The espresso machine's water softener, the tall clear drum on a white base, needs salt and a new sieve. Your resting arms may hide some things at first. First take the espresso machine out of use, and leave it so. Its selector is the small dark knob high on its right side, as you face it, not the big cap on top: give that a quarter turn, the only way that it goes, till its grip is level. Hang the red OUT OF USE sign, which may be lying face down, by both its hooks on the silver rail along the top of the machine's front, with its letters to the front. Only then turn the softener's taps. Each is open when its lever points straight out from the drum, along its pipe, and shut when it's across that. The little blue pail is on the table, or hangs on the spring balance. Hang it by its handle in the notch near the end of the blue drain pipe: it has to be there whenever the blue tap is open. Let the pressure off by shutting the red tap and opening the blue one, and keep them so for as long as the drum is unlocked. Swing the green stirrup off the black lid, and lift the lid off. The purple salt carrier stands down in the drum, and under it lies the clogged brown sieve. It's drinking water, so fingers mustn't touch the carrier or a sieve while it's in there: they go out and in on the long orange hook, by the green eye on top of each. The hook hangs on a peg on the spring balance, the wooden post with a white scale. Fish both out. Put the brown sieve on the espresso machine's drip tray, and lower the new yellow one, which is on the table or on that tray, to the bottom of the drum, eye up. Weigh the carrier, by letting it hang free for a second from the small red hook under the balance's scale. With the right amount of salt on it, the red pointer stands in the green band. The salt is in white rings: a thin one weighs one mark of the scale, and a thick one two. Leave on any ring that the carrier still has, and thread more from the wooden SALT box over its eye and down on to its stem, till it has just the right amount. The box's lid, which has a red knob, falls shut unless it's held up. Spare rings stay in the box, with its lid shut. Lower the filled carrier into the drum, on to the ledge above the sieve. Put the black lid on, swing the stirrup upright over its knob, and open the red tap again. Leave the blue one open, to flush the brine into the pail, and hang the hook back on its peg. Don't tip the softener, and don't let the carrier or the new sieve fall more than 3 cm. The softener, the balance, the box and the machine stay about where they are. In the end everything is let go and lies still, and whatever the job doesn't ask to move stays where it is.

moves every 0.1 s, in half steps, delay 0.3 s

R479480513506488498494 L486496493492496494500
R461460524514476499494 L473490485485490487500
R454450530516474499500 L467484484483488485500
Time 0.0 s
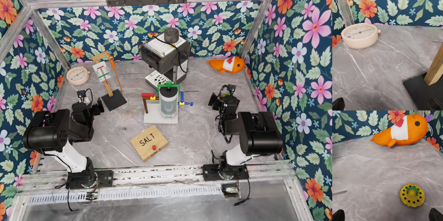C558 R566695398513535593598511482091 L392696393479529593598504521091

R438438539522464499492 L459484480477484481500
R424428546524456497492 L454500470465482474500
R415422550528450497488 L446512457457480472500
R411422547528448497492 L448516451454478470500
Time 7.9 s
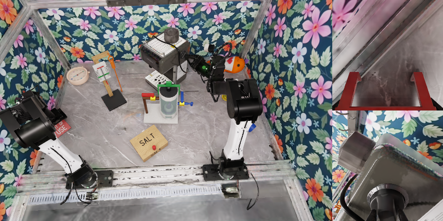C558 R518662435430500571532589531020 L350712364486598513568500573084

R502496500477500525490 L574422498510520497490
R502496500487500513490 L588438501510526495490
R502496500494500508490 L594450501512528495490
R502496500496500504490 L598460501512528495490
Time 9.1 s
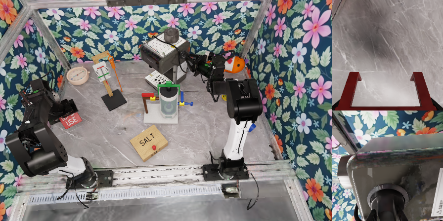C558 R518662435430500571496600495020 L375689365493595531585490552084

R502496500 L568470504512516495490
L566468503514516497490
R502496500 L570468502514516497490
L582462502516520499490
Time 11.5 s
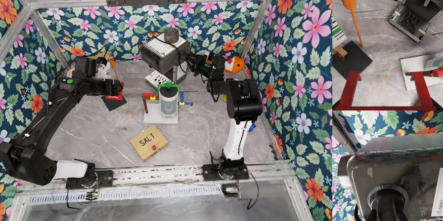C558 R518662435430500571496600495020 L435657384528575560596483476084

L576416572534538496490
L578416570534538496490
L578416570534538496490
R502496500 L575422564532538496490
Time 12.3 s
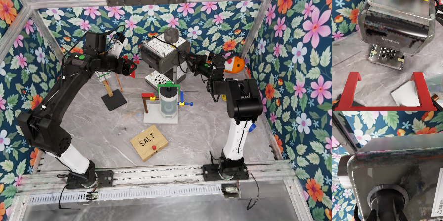C558 R518662435430500571496600495020 L453642406548562562583491445084

L548476537514520499490
L540488532512514499490
L537488528510512499490
L533484526510510497490
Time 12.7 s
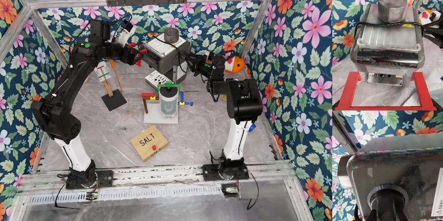C558 R518662435430500571496600495020 L461636416557556561574497433084

L529478522512508497490
L529482516510508497490
R502496500 L529482514510508495490
L531484516510506495490
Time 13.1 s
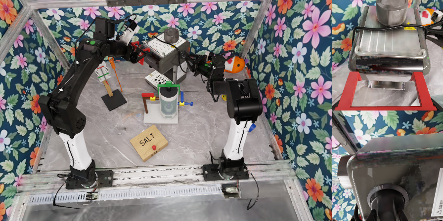C558 R518662435430500571496600495020 L463638420558556560573498431084

R502496500 L533486518510506495490
R502496500 L531482518510506495490
R502496500 L527476515512504495490
R502496500 L523470513512504495490
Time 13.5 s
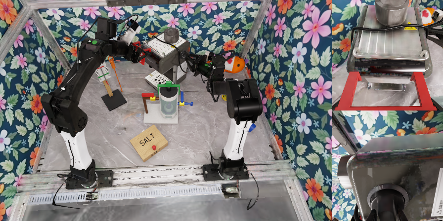C558 R518662435430500571496600495020 L464639421558556559572498431084

L521468511512504495490
L519468511512504495490
L520472509512504495490
L518480507510504495490
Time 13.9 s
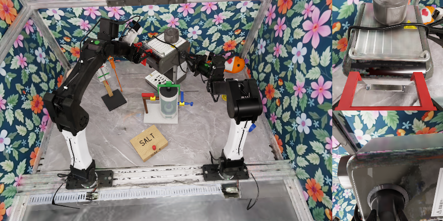C558 R518662435430500571496600495020 L466640422558557558571498430084

L514484507508502496490
R502496500 L506490504
L502496504
hold
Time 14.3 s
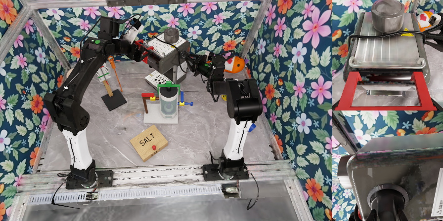C558 R518662435430500571496600495020 L468638423560554560571500429084

hold
R502496500
hold
hold
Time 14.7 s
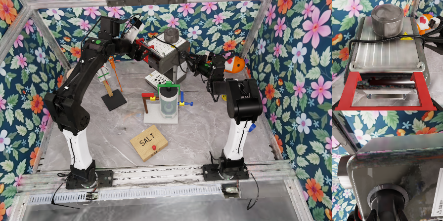C558 R518662435430500571496600495020 L468637423560552560570501429084

R502496500500500500516 L509506515500498500490
R502496500500500500516 L520512531500494500490
R502496500502500498512 L534524536500498498490
L542534532498500498490
R500496492 L525540517502500496490
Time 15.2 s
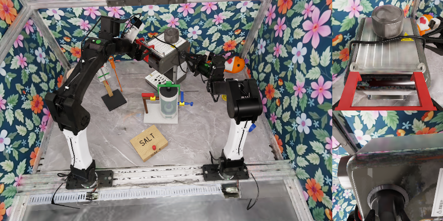C558 R518662436430500571495600495029 L469637424561551561570501429084

R501494484506498498500 L509534511506498494490
R520494465506498496500 L496528502508498492490
R539494444506498496500 L490508493511498491490
R554500429493498490500 L491494489508498492490
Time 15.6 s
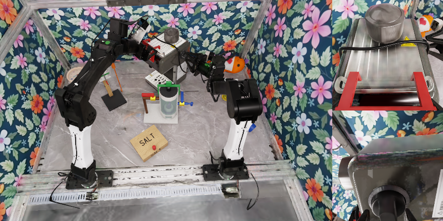C558 R518662436430500572495600495035 L475644429562551559569500428084

R564496425483498485500 L493494490504498496490
R543498440483496485500 L493496490
R535504450475496483500 L492496492500498498514
R532518458463498478500 L492496492500498498507
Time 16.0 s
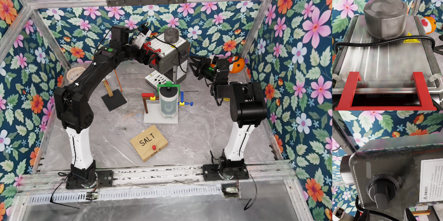C558 R524663430432504573497600492035 L475647430563547562569501428084

R542528454451502475500 L492496492500498498506
R551520453451506471500 L493492490
R551524445447504471500 L493490488500500500500
R551542439441504471500 L495492488500502502500
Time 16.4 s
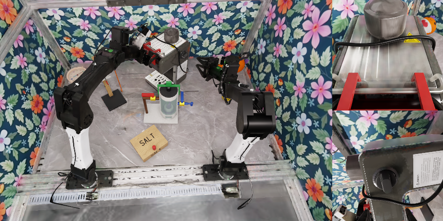C558 R532660424435518574504598481035 L475648430563546562570500428089

R556560433437504473500 L477486475
R558570427435504475500 L462484460
R562566417437504475505 L447472449
R565558411437504475505 L439456447500500502500
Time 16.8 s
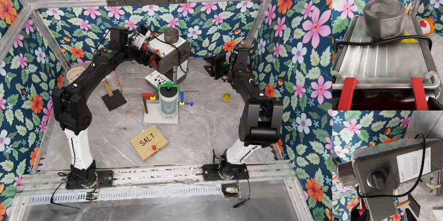C558 R540659420441541570516591460035 L475646428564546562570500428089

R546552428451500481500 L456470462
R546554426453500484506 L471494472
R550558422455498486506 L483518481492502506500
R560554419455500486500 L483532485490502507500
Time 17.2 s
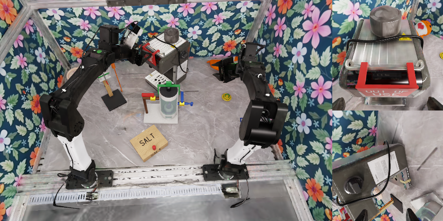C558 R550663412451564560524575439039 L467638421564543564570501429089

R564548419457500484508 L485530489490500507500
R560546417459500486508 L486520491494500506500
R560546415459498486500 L492514494496500504500
R546538428464498490500 L492516494496502504500
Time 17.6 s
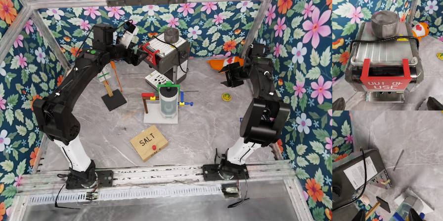C558 R560668404459577548527561425047 L465636419564543563570500429089

R546536428464498490508 L492516498496502504500
R546536426464498490508 L494516498496500504500
R556536419462498490500 L494514498496500504500
R544532430468498494500 L496514498
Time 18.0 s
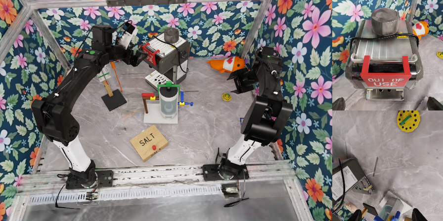C558 R569672395466586537529548417053 L464637418564543563570500429089

R544530428468498494507 L498508500
R546530426466498492507 L498506500
R556532419462500490500
R542528430466500494500
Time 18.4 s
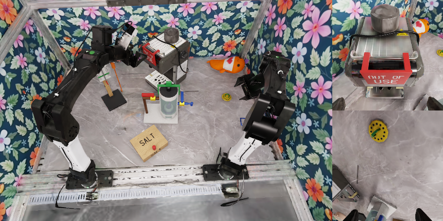C558 R579676387472593526531534411062 L464638417564545562570500428089

R538532426464498496508
R536534422464498496508
R540536416462500496500
R534534422464500498500
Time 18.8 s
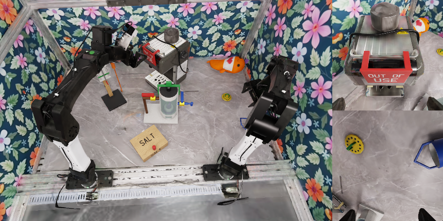C558 R588679379479597515531521407069 L464638417564546562570500428089

R517544435470500500500
R505550448476500505500
R498552458480500505500
R500546468484500505500
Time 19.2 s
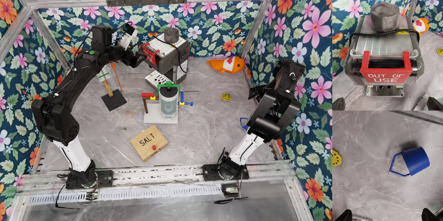C558 R596682372485599505530509405074 L464638417564546562570500428089

R499542474488502505500
R493538476488500505500
R489536475490500507500
R487534475490500507500
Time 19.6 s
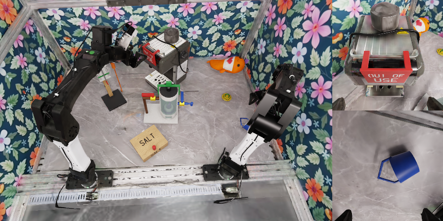C558 R598688369486599499529504404074 L463638417564546562570500428089

R483536475490500507500
R483532475490500507500
R483526475490500507500
R485518477490500507500
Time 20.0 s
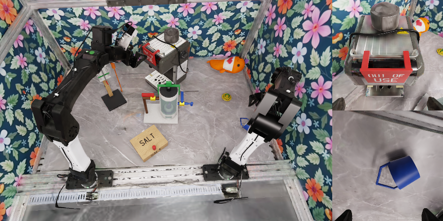C558 R598691369487599499529503404074 L463638417564546562570500428089

R485514477490500507500
R483514475487500509500
R483514475487500509500
R483514475487500509500
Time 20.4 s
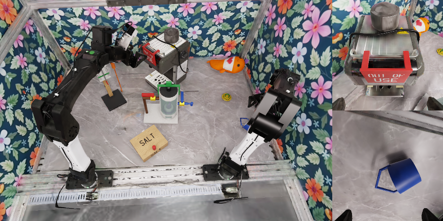C558 R598693369487599500529504404074 L463638417564546562570500428089

R485510479490500507500
R491504485494500506500
R494500492
R498500498
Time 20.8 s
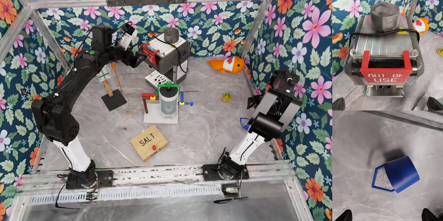C558 R597694367485599497529501404074 L463638417564546562570500428089

hold
hold
hold
R500494504500486500500 L499514476498508506488
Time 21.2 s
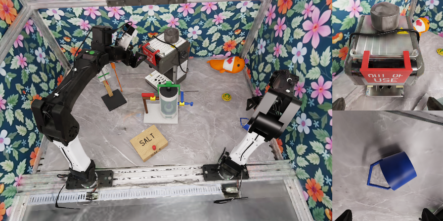C558 R596694365483598494529499404074 L463638417564546562570500428089

R500490506498470502500 L500530452495518510488
R500490508496458502500 L500538428493528516476
R503490512498452500500 L503530410493534516482
R499492510498458500500 L504512422497530512491
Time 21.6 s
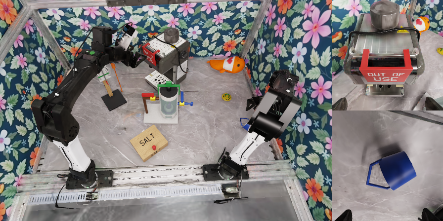C558 R596695365483598494530499405074 L463639417564546562570500428085

R498492508498458500500 L508514416497534512482
R497494510498456500500 L513524411495536512482
R499492510498460500500 L514526415493534512491
R497494512498458500500 L513530409493536512482
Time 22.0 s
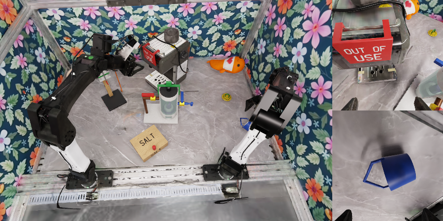C558 R596695365482598487549498413074 L463647407566554551560501420057

R499494510498454500500 L513528405493538512482
R499494510498460500500 L515524413493534510491
R499492510498458500500 L515526409493536512483
R499492510498456500500 L511530404491538512483
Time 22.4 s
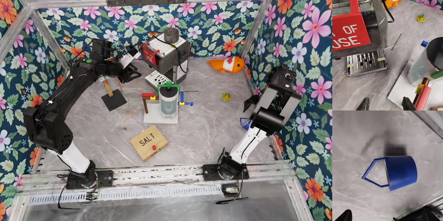C558 R596695365483597482565497424074 L462652397569560541550502413032

R497492510498462500500 L511526412491534510490
R497494510498456500500 L518540429495530510489
R497496510496452502500 L527554443501526510489
R497496512496444502500 L526568459498520506500
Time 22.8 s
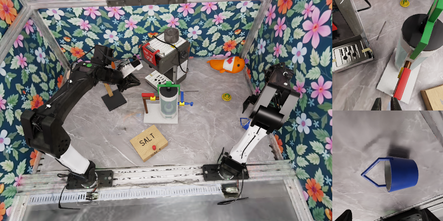C558 R596696366486596477578497438074 L463658387569566529537502407011

R497496512496442502500 L519568479498514502500
R497494512496440502500 L510548499502508498500
R499494510496440502500 L512538507502506496500
R499494512496440502500 L512522507502506496500
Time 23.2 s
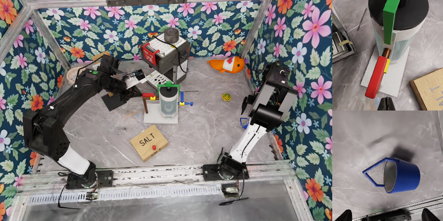C558 R595697366489595472590498457074 L465668378568571519527500404000

R499496512494440504500 L512512503502506496500
R499502514494440502500 L510506499
R499508514496440502500 L508504494
R499508512496440502505 L508502492
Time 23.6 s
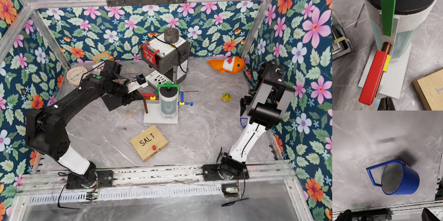C558 R595697367496595468599499483074 L466674379568571519526501403000

R500510508494440504505 L508502492
R500506508494440502500 L506496494
R497502510496440502500 L502488498
R497502510498440502500 L499488512
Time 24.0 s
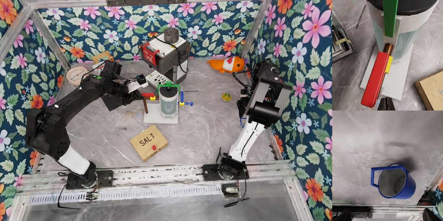C558 R594698368503593465599501512078 L466674380569570520525502403000

R499500512498440502500 L499488526
R499500512498440502500 L500486540
R501498514500438500500 L498488542
R508514504502448500500 L502488548
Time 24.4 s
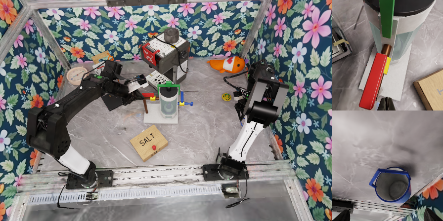C558 R594700368510592463592505538079 L466674380569570518524501403000

R516524497504458498500 L505486552
R516534495504472498500 L511488549506496500500
R514536501506484498500 L516488543506496502500
R512532505506492496500 L516490537506494502500
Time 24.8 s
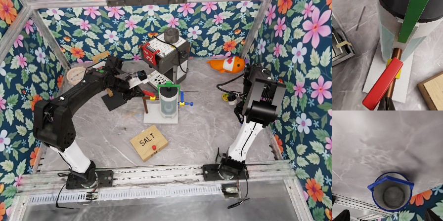C558 R594703367517591462579510561079 L467674385570570515522498403000

R512526505506496496500 L520486539506494502500
R510522505506496496500 L522486537506494502500
R510520503504498496500 L524484535508496500500
R510518503 L523484529508496500500
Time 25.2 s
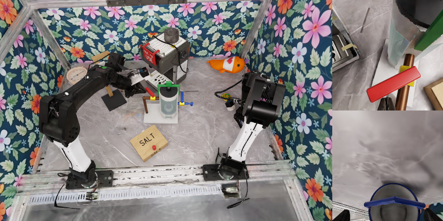C558 R595710364519591463573512567079 L468675390570570515523498403000

R508510504 L523488523506496498500
R506508504 L525490521
R504504502 L527492521504498498500
R504504502 L529494520502500498500
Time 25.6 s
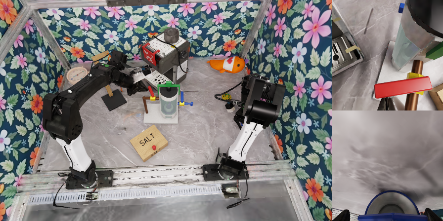C558 R595712364521591464573510568079 L470675392569571516524499403000

L525492517
L519490511
L516486507
L516486507
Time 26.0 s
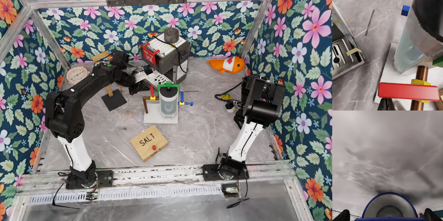C558 R596713364521591465573509568079 L472676394569571516524499403000

L516486507
L516486507
L514486507
L510488505
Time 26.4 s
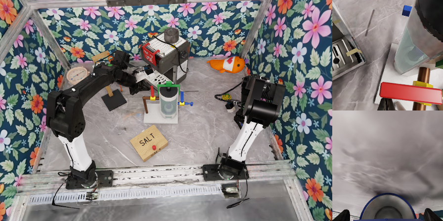C558 R596713365522591465573509568079 L472676394569571516524499403000

L506492502
L504496500
L504498500
L502498500
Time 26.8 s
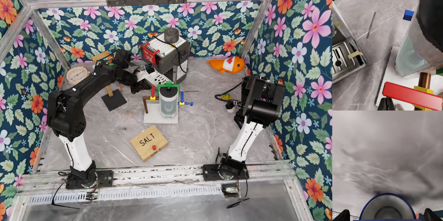C558 R596713365522591465573509568079 L474675395569571517524500403000

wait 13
R498498498500500502468
R498498498500500502468
R498498498500500502484
R498498500500500500489
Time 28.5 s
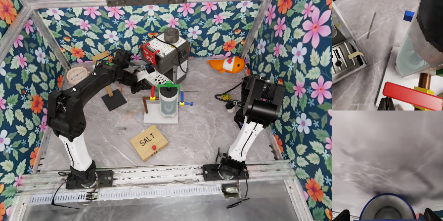C558 R596713365522591465573509568079 L474675395569571517525500403000

R498498500500500500489
R498500500500500500489
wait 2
R496492504504500502490
R493484510506500504490
R493454510506500504490
R494426508506500504490
R481410515513494515490
R467404518521488525490
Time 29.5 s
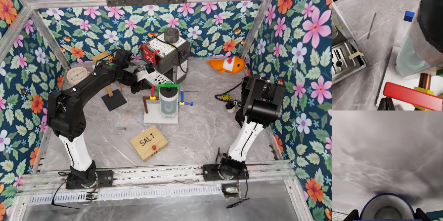C558 R596713364521591465572510568060 L474675395569570517525500403000

R449436517524484535490
R439466519524480543490
R435484523526478545490
R433490525526478547490
